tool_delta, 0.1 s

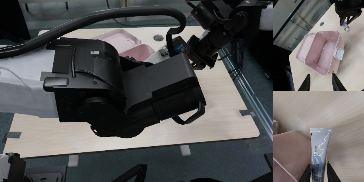R 181 448 463, -34 91 23, 83 40 -39, 26. L 16 307 284, 13 50 86, 73 54 -43, 36. Camera 566, 3 79 61, 100 -4 0

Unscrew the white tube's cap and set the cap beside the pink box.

R512467451517497510495 L530527496504511509499
